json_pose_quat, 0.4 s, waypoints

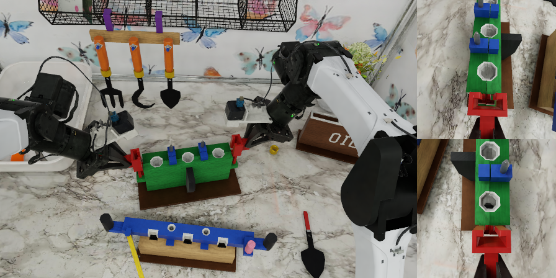R 413 -143 135, -10 48 -87, 98 18 -1, 11. L 362 132 128, 14 -69 -71, -98 -20 1, 12. Camera 1 -4 698, 59 -7 -80, -3 -100 6
{"right": {"position": [0.413, -0.143, 0.135], "rotation": [0.197, -0.621, -0.742, -0.156], "gripper": 0.011}, "left": {"position": [0.362, 0.132, 0.128], "rotation": [0.243, 0.717, -0.584, 0.293], "gripper": 0.012}}

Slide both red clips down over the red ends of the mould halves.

{"right": {"position": [0.413, -0.143, 0.137], "rotation": [0.195, -0.621, -0.742, -0.158], "gripper": 0.000}, "left": {"position": [0.364, 0.131, 0.118], "rotation": [0.250, 0.721, -0.581, 0.283], "gripper": 0.000}}
